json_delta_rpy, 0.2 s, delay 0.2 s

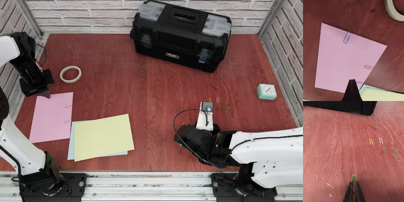R 205 -184 48, 83 -10 -55, -11 -99 2, 7. L 303 381 82, -2 -1 -100, 46 -89 0, 0. Camera -118 -6 707, 53 0 -85, 0 -100 0

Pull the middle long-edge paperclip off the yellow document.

{"right": {"position": {"x": 14.4, "y": -18.5, "z": -1.1}, "rotation": {"roll": 0.1, "pitch": 0.4, "yaw": -0.6}, "grip": 0.00}, "left": {"position": {"x": 2.0, "y": 0.1, "z": -0.6}, "rotation": {"roll": 0.1, "pitch": -0.3, "yaw": -0.4}}}
